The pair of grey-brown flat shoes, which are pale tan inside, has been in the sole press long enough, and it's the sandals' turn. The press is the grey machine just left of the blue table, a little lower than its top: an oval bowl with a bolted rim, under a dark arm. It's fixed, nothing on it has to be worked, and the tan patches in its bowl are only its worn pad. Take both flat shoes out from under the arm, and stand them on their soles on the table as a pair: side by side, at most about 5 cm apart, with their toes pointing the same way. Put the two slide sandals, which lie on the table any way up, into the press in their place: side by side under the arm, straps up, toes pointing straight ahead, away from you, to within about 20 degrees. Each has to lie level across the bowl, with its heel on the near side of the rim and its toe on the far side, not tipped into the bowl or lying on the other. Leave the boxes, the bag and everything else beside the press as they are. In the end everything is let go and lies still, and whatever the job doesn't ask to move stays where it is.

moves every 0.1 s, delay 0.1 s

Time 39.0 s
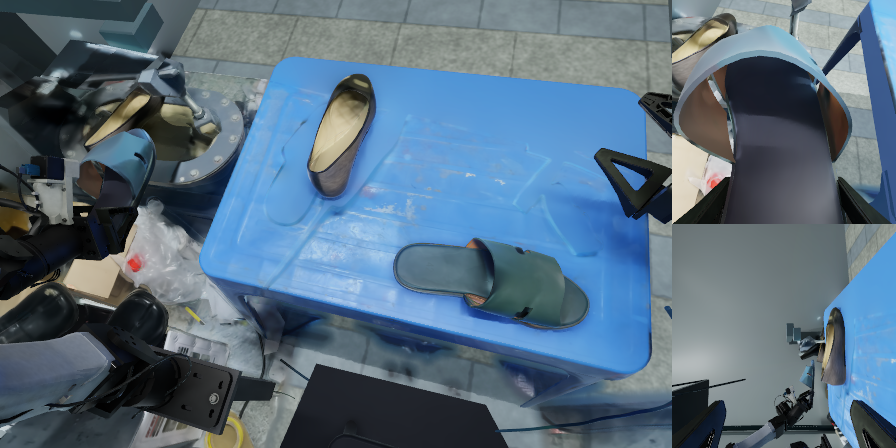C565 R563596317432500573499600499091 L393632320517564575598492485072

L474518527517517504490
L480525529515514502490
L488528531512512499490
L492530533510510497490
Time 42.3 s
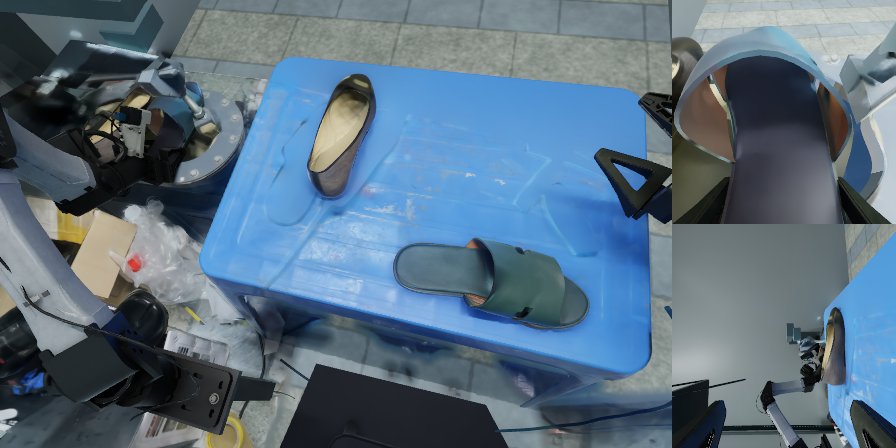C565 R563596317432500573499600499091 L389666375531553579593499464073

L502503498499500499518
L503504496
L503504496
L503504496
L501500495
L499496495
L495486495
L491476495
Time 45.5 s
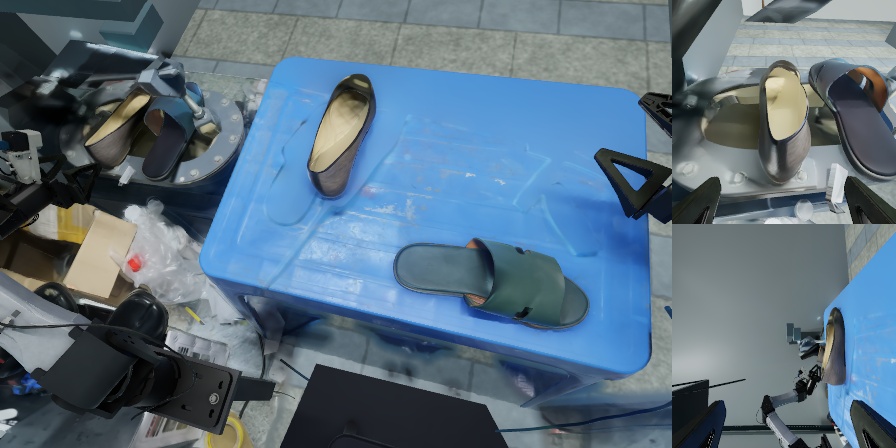C565 R563596317432500573499600499091 L352651360532538587594496467091

L495491502
L498493502
L499495501
L499495501
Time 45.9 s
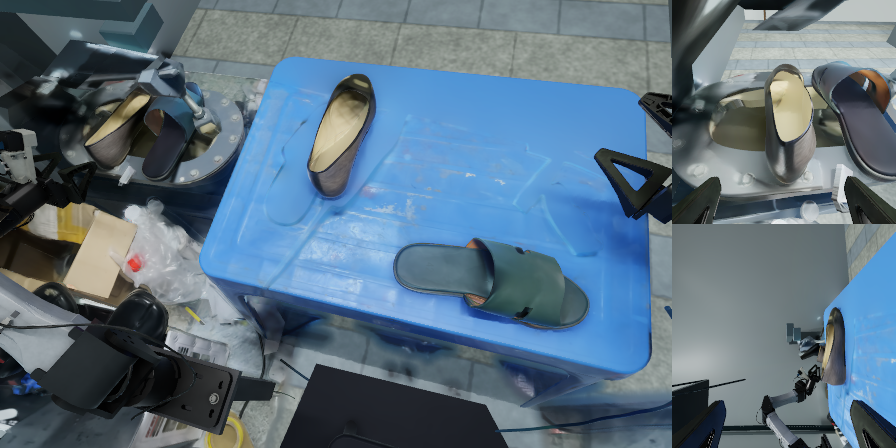C565 R563596317432500573499600499091 L351650360532536588594498467091

L499495501
L499495501
L499495501
L499496501
L499496501
L499496500
L499497500
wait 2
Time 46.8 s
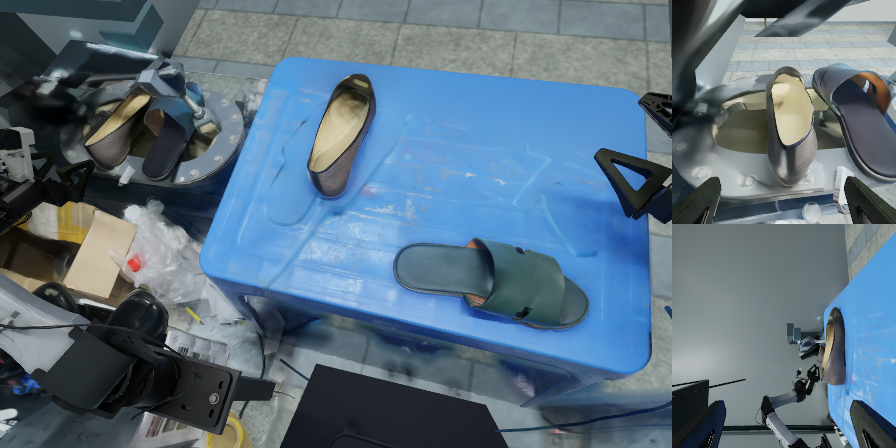C565 R563596317432500573499600499091 L350649360531536588594499467091

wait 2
L503504503
L505507507499499499500
L513515517499497499500
L522525524498496497500
L531538526494496493500
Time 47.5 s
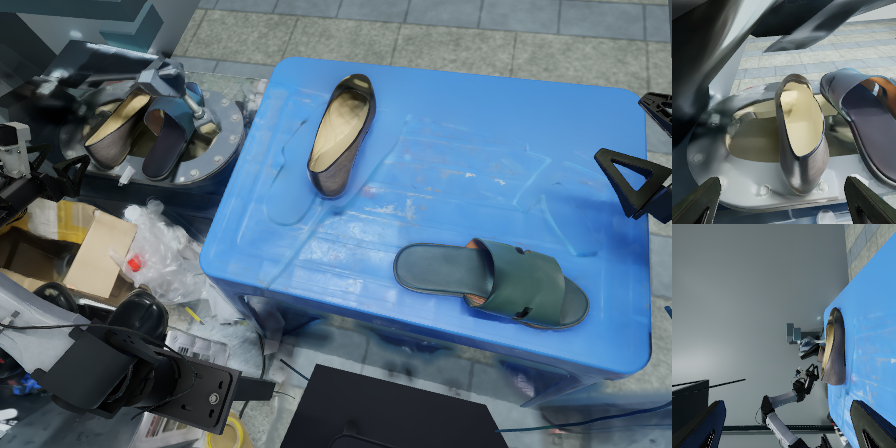C565 R563596317432500573499600499091 L348645364528533590594508468091

L534551523490496488500
L526554518489495488500
L518547518491495490500
L510536519493495493500
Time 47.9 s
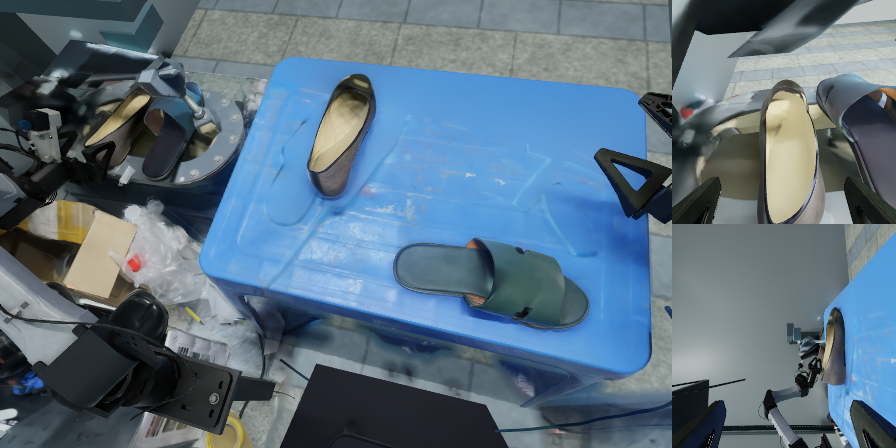C565 R563596317432500573499600499091 L357652373529533590594505468091

L508531520494496495500
L508529514494496496500
L508530509495497496500
L507528503495497496500
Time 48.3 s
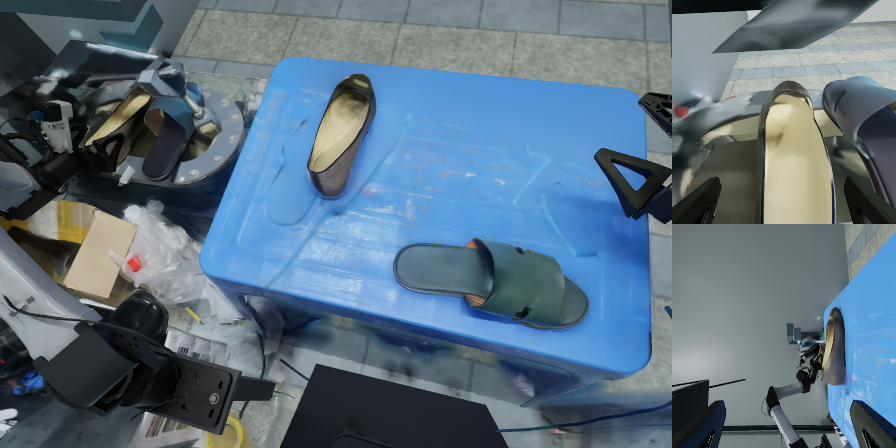C565 R563596317432500573499600499091 L358654379528534590595504469091

L506527500495497496500
L506526499495498496500
L507526499495498496500
L507526499495498496500
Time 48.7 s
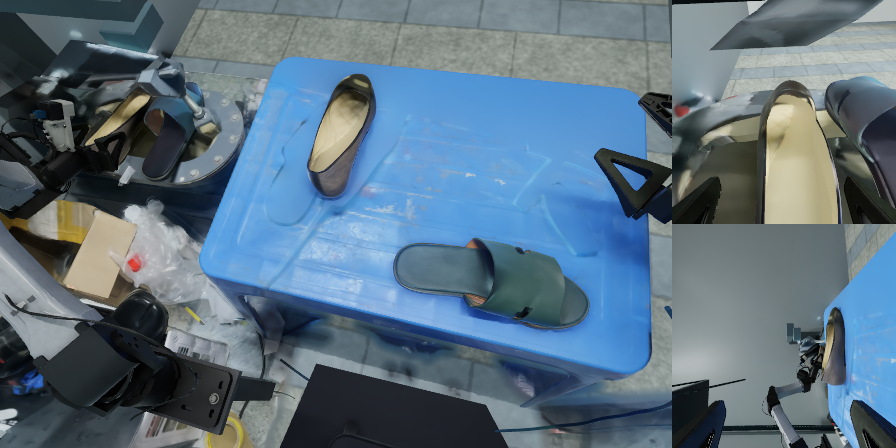C565 R563596317432500573499600499091 L358654380528534590595503470091

L507526498495498496500
L507522498496498496500
L504512499497499498500
L501504499
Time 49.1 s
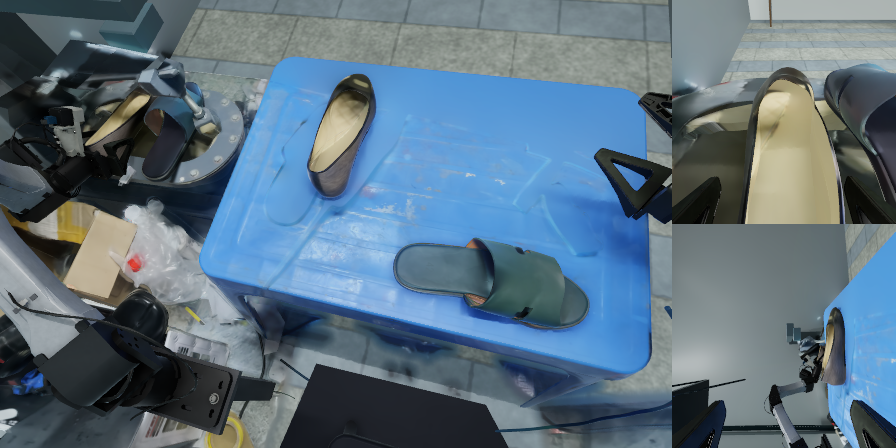C565 R563596317432500573499600499091 L359660380527536589596499471091

hold
hold
hold
hold
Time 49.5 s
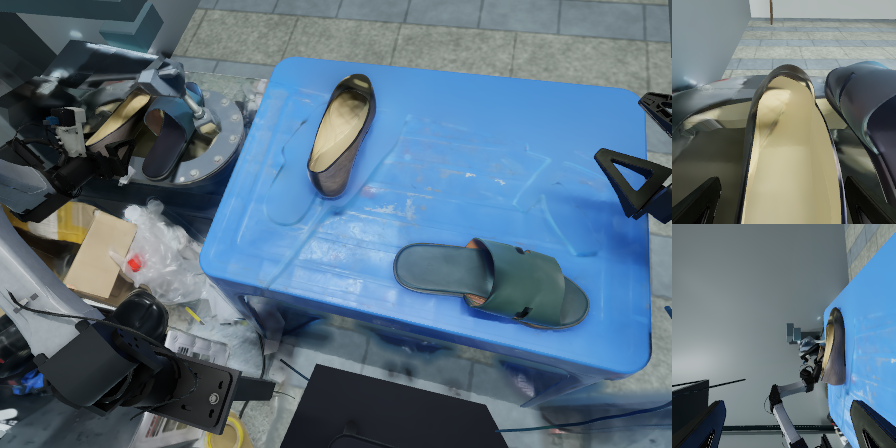C565 R563596317432500573499600499091 L360661380527537589596499471091

hold
hold
hold
L500499500501500500460
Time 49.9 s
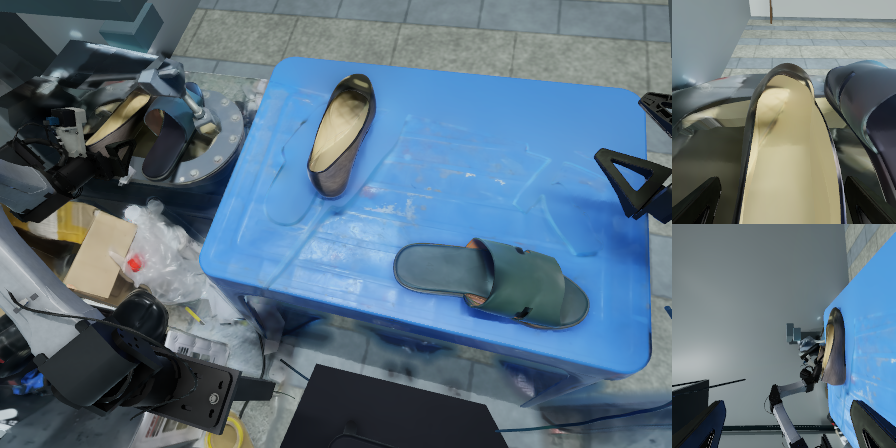C565 R563596317432500573499600499091 L360661380527537589596498471091

L500499501501500500460
L500499500501500500460
L500499500501500500460
L500499500501500500460
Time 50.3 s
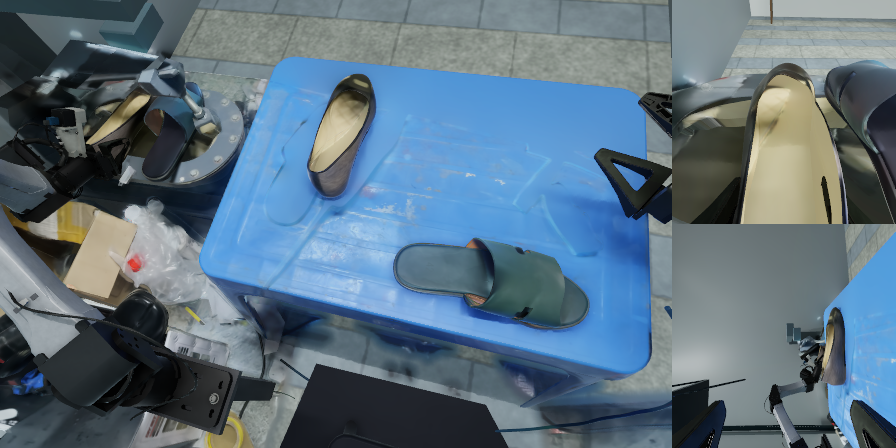C565 R563596317432500573499600499091 L360661380527537589596498471057

L501500500500500500460
L501500500500501500460
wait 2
L501497498
L500494496501501499490
L498487490502501499490
L498480485503501499490
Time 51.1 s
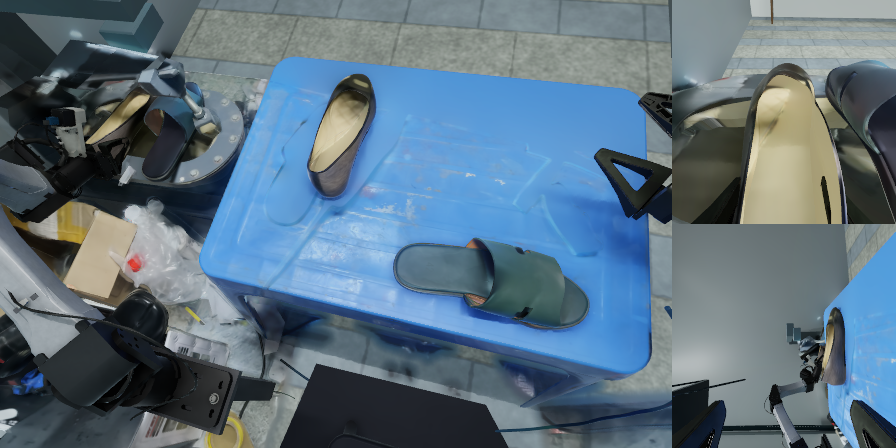C565 R563596317432500573499600499091 L360661380527537589596499472057

L497478484503501499490
L494475487504501500490
L493476493504501501490
L495476497504501502490
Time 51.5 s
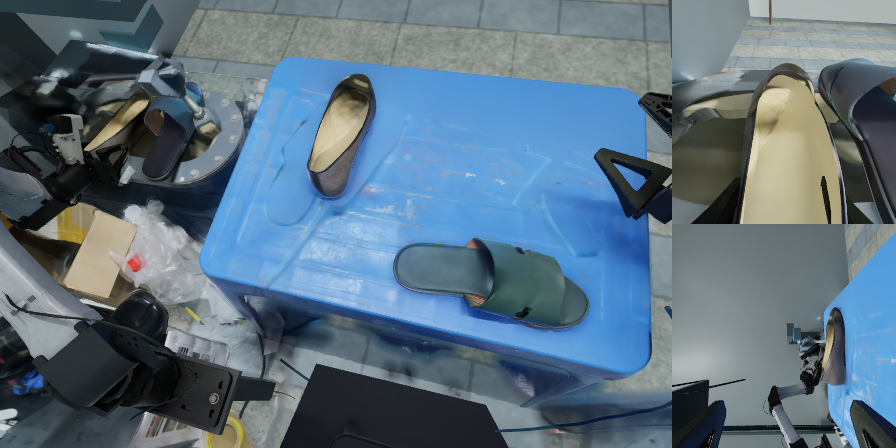C565 R563596317432500573499600499091 L360661375528536589596495472057

L495476499504501503490
L496476500504501503490
L495476500504501503490
L495476500504501503490
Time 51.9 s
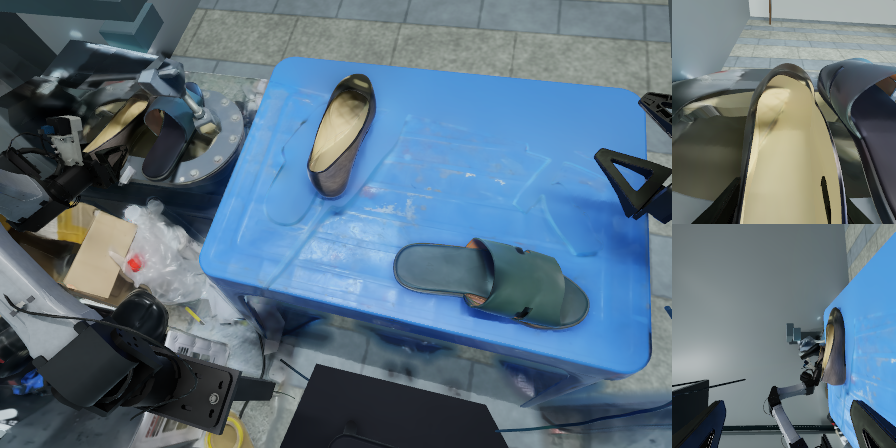C565 R563596317432500573499600499091 L360661375528536589596495472057

L495478502504501503490
L496483502504501502490
L500493501
hold
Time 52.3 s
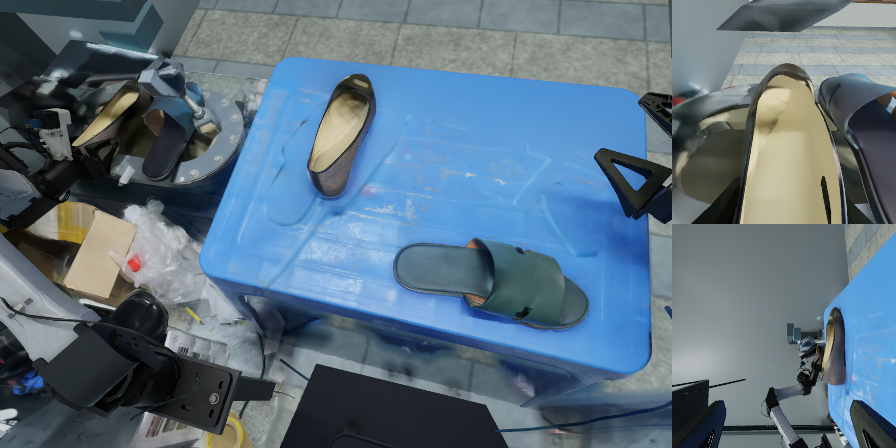C565 R563596317432500573499600499091 L358655375528534590596498471057

L501502499
hold
hold
L500502500
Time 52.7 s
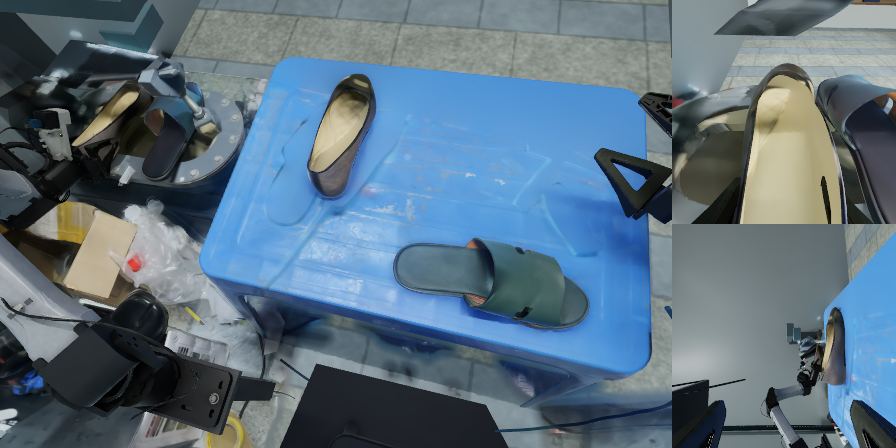C565 R563596317432500573499600499091 L359654375528533590596498471057

L500502500
L500502500
L499501495
L497500490
L494497476
L490491466500500501490
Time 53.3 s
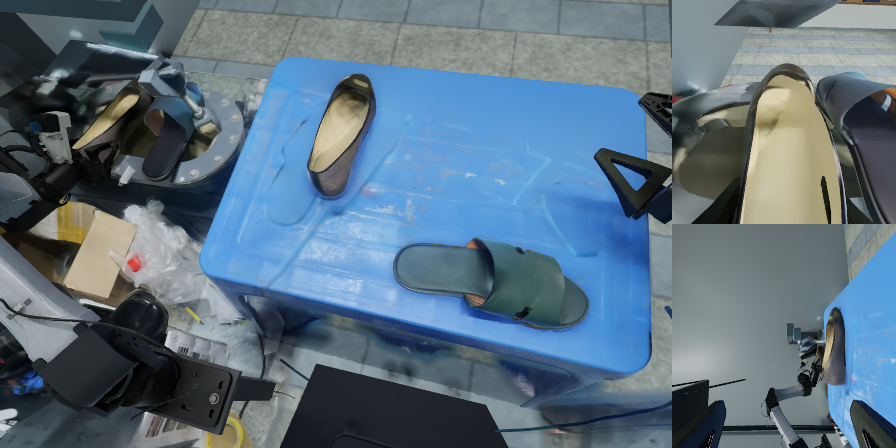C565 R563596317432500573499600499091 L358655373528534590596497471057

L486484456
L484478451502502504490
L485477448503503505490
L486478447504504506490
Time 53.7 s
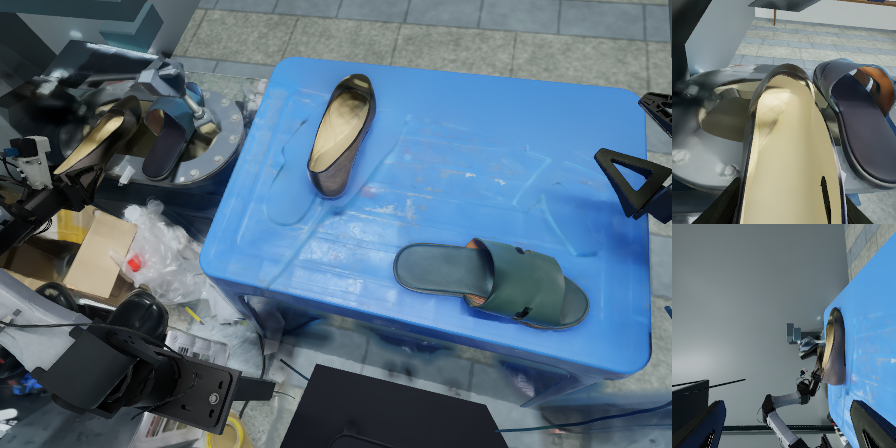C565 R563596317432500573499600499091 L353653357526536589596492475057

L500477451503505507490
L512476454503505508490
L535473461502506509490
L551472466500505509490
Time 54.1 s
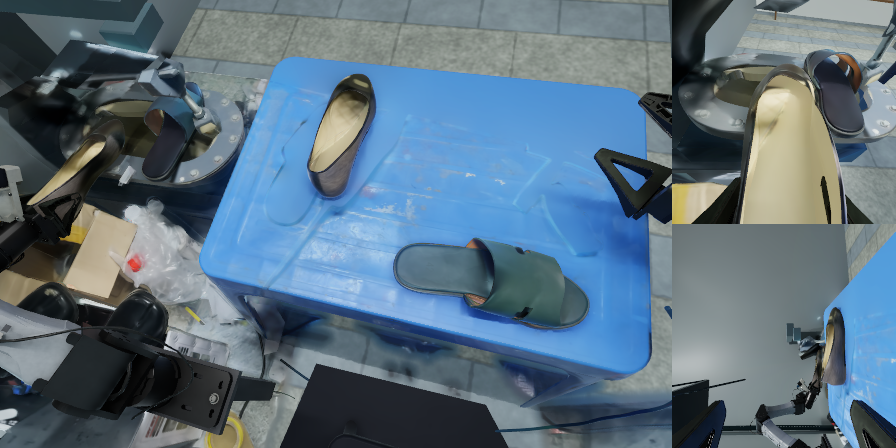C565 R563596317432500573499600499091 L353648338526539588597492475057

L563473467497504507490
L564477467495502505490
L564480466493501504490
L565483466491501503490
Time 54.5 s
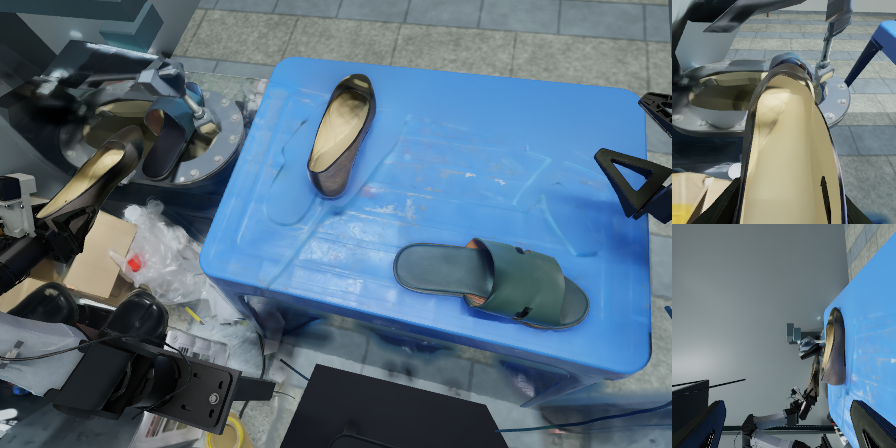C565 R563596317432500573499600499091 L373637326525543587596499473057

L564483473491502503490
L563483481492503503490
L560482500493505501490
L558481515493506498490
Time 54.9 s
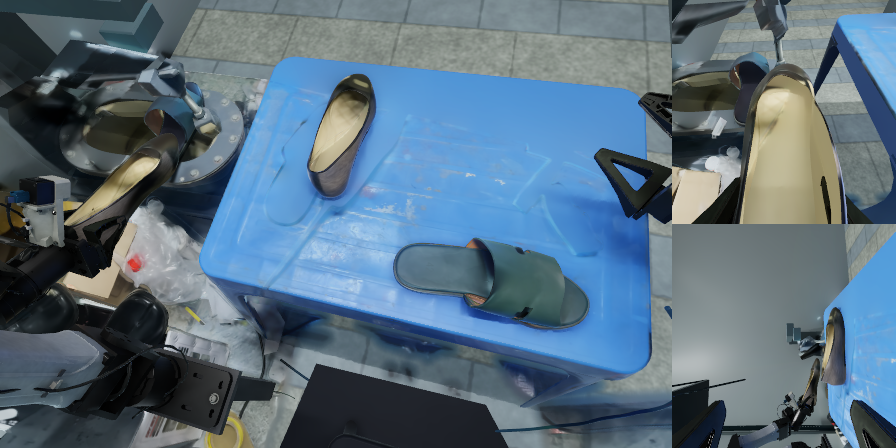C565 R563596317432500573499600499091 L395628318525549583595505469057

L555480530493506494490
L552480537492504492490
L551482538493498491490
L549478540496493493490
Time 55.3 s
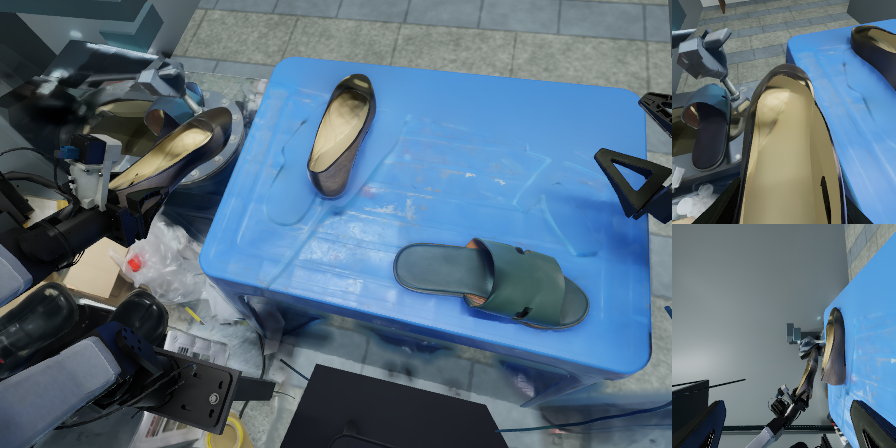C565 R563596317432500573499600499091 L417620327538550577588505453057

L548476538501483494490
L548479533503476493490
L543489527503469491490
L535504521501465491490
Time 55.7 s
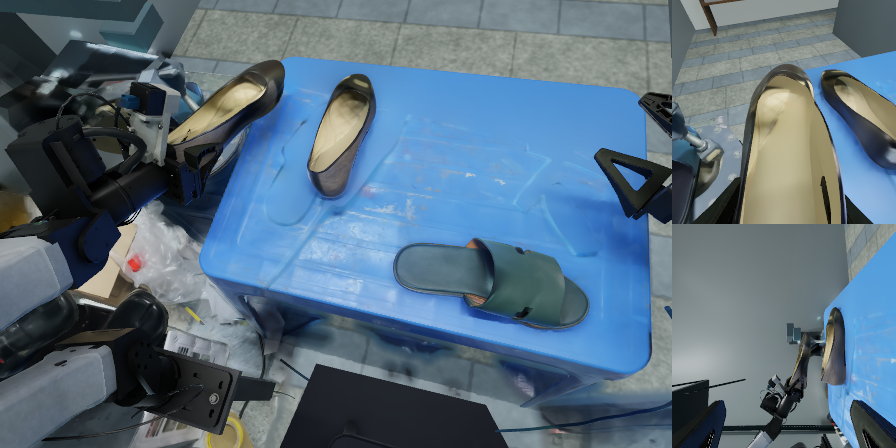C565 R563596317432500573499600499091 L441610337541541581588506452057

L522526519498467493490
L512540518497470497490
L505548516496476500490
L503551513496481501490
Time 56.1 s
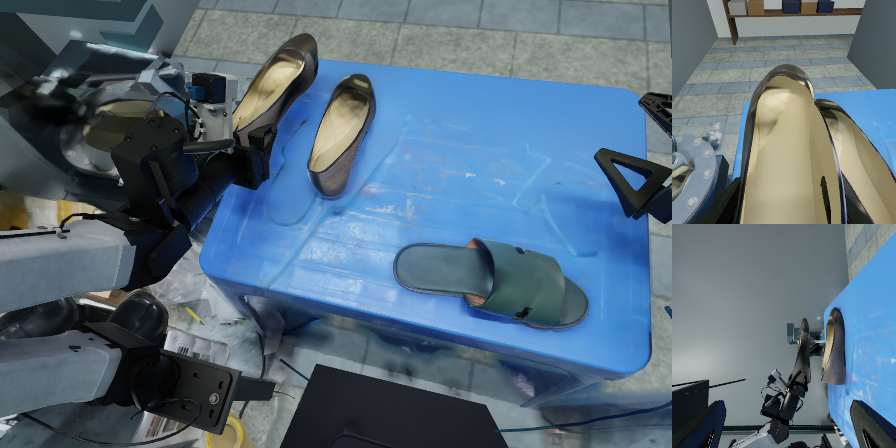C565 R563596317432500573499600499091 L457614343530535589595500468057

L499545509497486502490
L496540507498489502490
L493530505499490502490
L493526503498492502490
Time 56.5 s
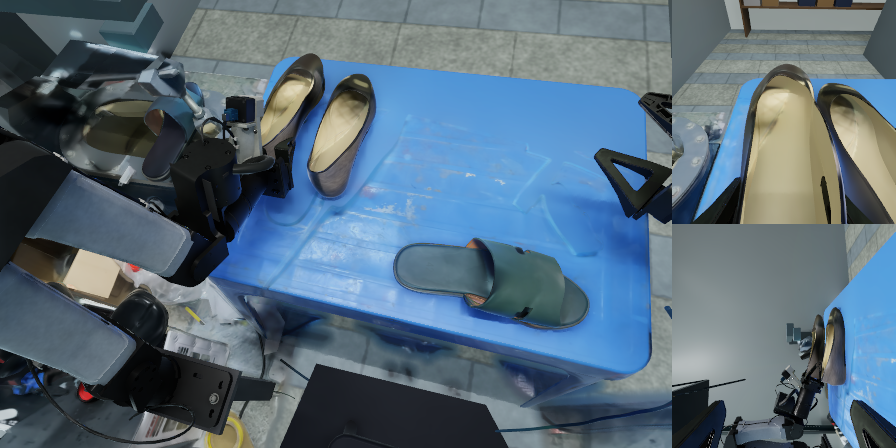C565 R563596317432500573499600499091 L459627345523536590597500475057

L493519501498493502490
L494514501499493502490
L494510501499494502490
L494510501499494502490
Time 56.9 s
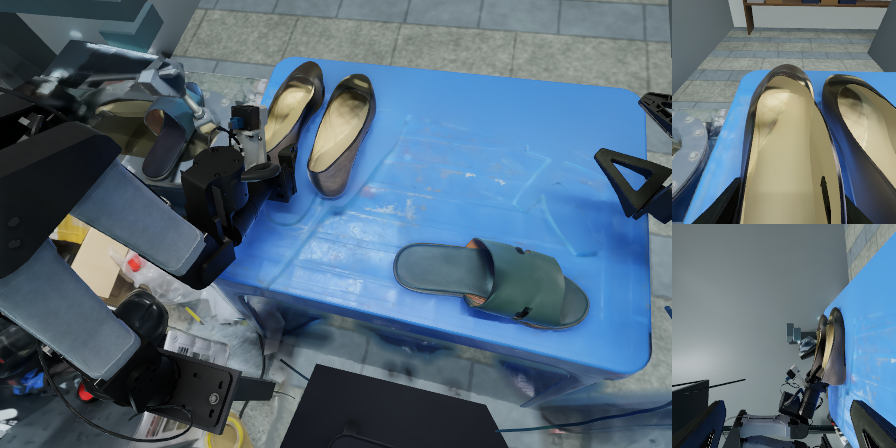C565 R563596317432500573499600499091 L459631345522536591597500477057

L494508501499494502490
L494509501499494502490
L494508501499494502490
L494508501499494502490
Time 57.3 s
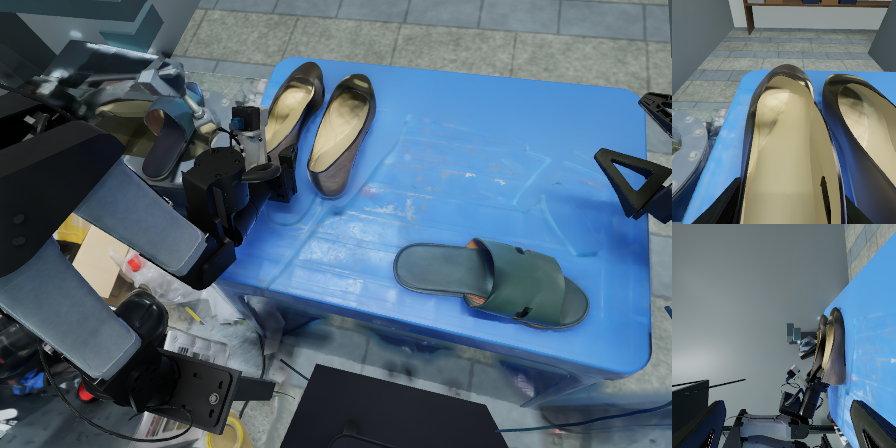C565 R563596317432500573499600499091 L459631345521536591597500477057

L494506502499495502490
L495502502500496501490
L498500503
L500500502
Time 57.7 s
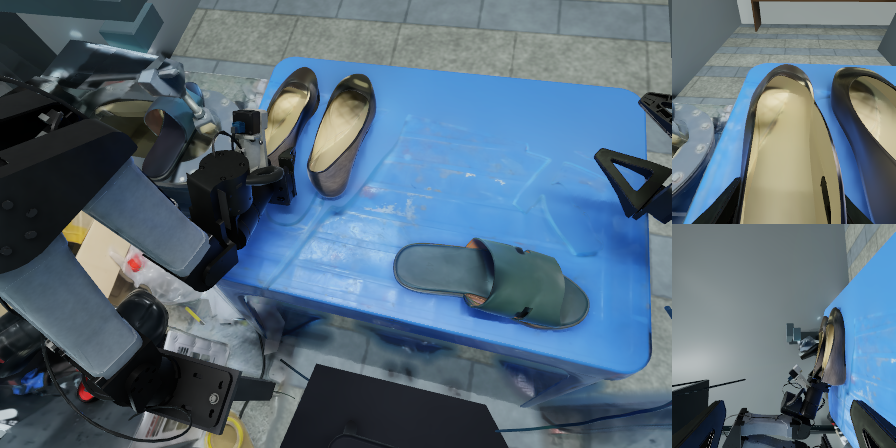C565 R563596317432500573499600499091 L458633345517538591598501481057

L501499502
L501499502
L502499502
L501499502
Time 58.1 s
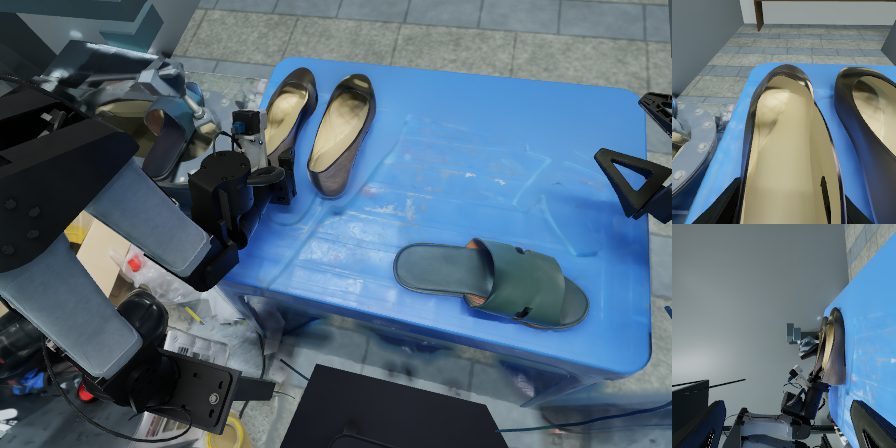C565 R563596317432500573499600499091 L457633345516538591598502482057

hold
hold
hold
L501499500500501500525
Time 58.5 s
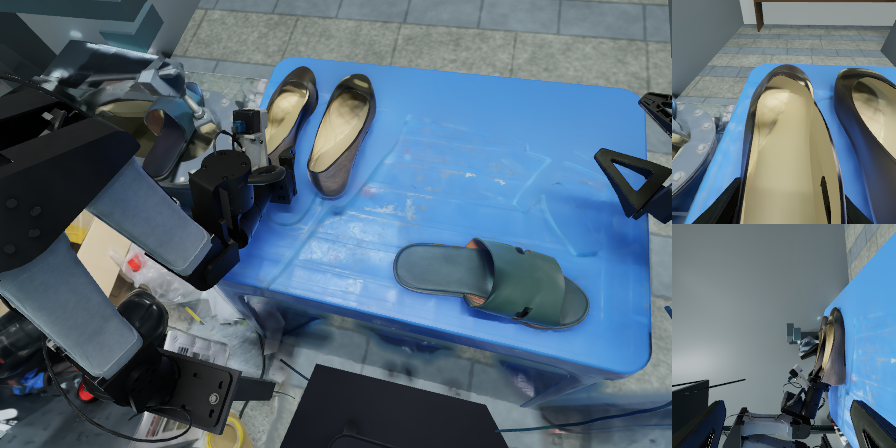C565 R563596317432500573499600499091 L458633346516537591598501482057

L501499500500501500525
L501500500500501500521
L500501498
L500502497
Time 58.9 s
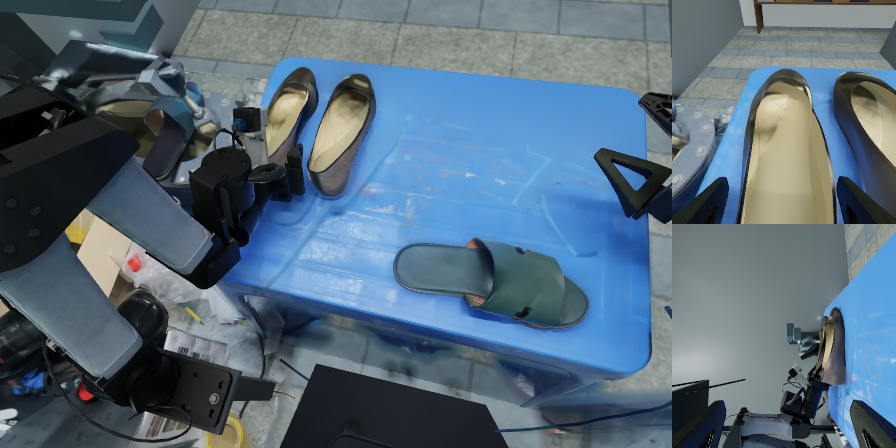C565 R563596317432500573499600499091 L458632346516537592598501482080

L500502497
L499498496
L498494494
L496481491
L493472487
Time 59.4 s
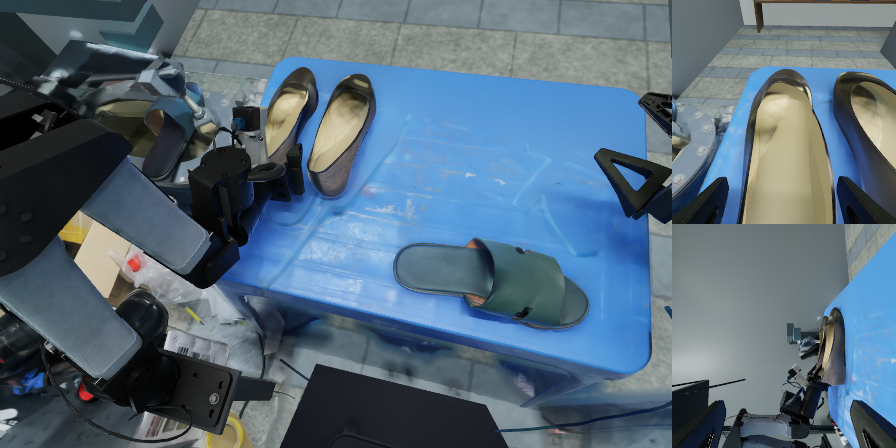C565 R563596317432500573499600499091 L458631346516538591598502482081

L494462483498500500500
L495459481496501501500
L512460478496509500505
L529461478497517499505
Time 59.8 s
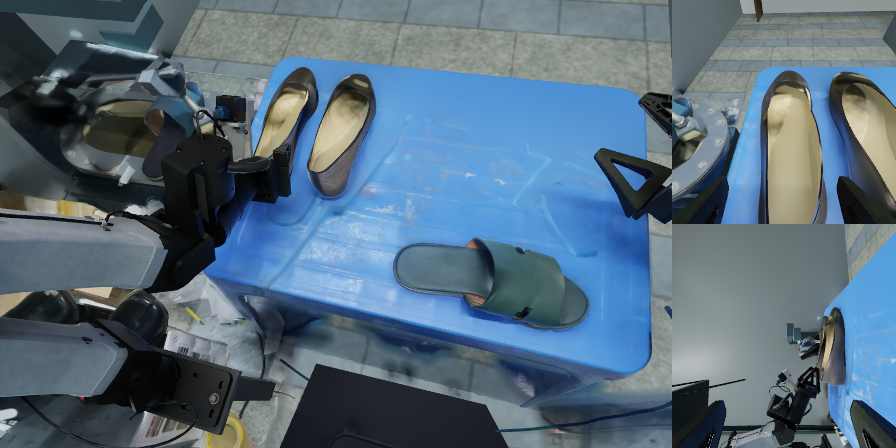C565 R563596317432500573499600499091 L455622339516545588598504480082

L551470475497528499505
L565478471497537499500
L573486466496543501500
L574490462496546502500
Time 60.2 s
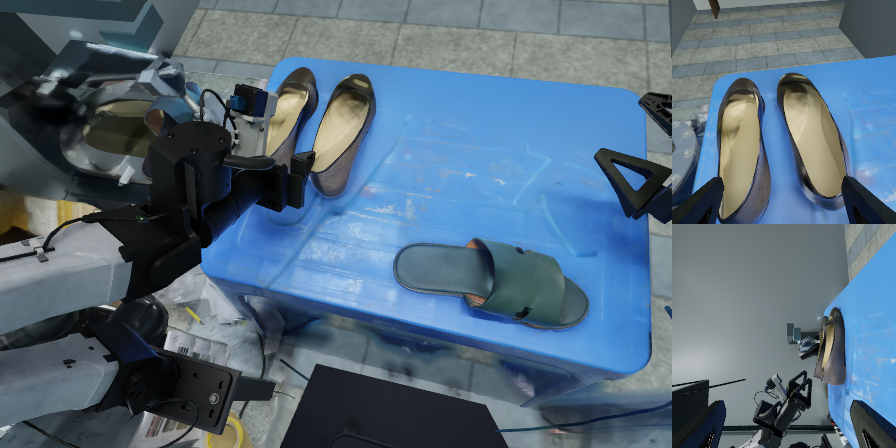C565 R563596317432500573499600499091 L469614331538550578589502455088

L574493459497547502500
L573500455497548502500
L570507451498548502500
L567510448499547501500
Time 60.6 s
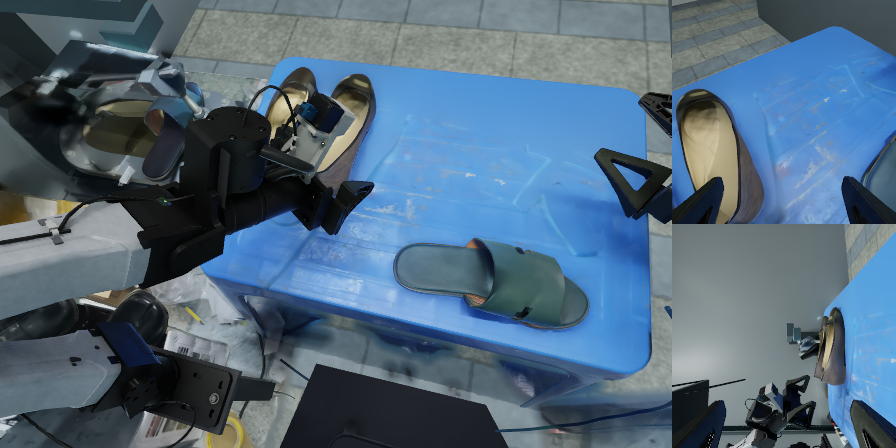C565 R563596317432500573499600499091 L492613319568554551560500420088

L565513446500547500500
L564512446501546498500
L557510450501542497500
L550508454501539497500
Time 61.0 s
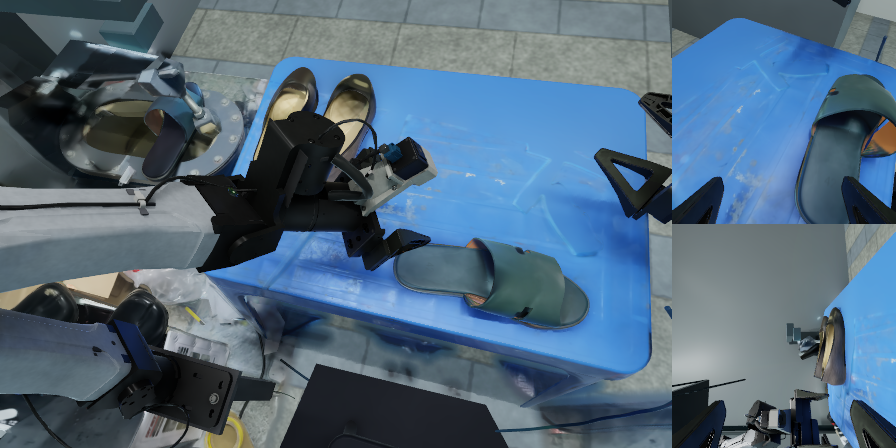C565 R563596317432500573499600499091 L513619304582556514518498402088

L536504465502530497500
L525503474502522497500
L512502483501514498500
L506502490500509499500
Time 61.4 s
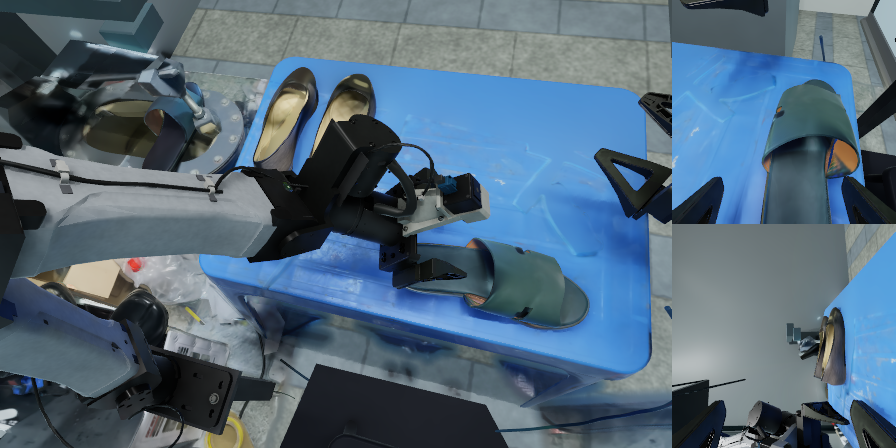C565 R563596317432500573499600499091 L524620294584554492490500400088

L504501494500505500500
L503502495499504500500
L503503496499503500500
L502503496499503500500
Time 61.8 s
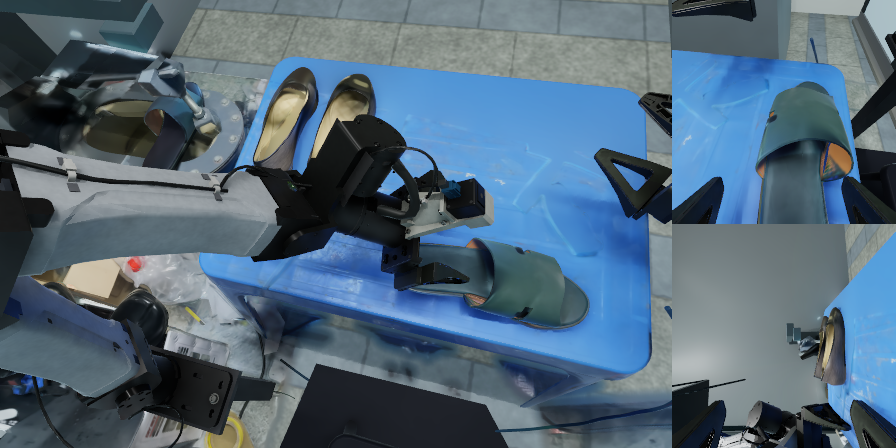C565 R563596317432500573499600499091 L525620293584553489487500401088

L502502497
L502500498
hold
hold
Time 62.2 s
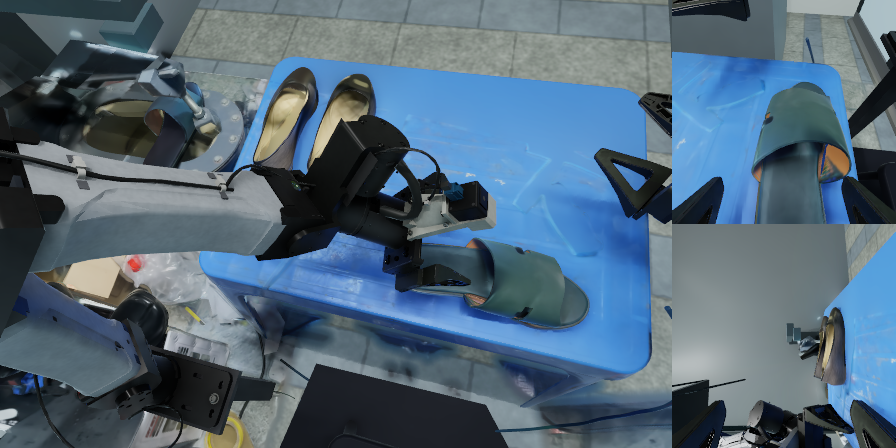C565 R563596317432500573499600499091 L526621293584553487485500401088

hold
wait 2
L499511498
L498522496
L496534495
